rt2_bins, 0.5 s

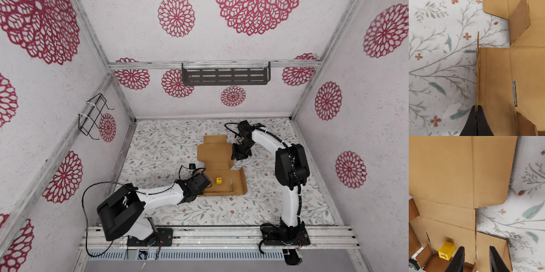R 374 -117 71, -6 34 -94, 1 -94 -34, 29. L 239 111 42, 59 -1 -81, -1 -100 1, 2. Camera -126 41 891, 63 1 -78, -1 -100 -2

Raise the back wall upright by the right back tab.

0 127 130 120 128 128 128 172 128 128 128 128 128 128 255
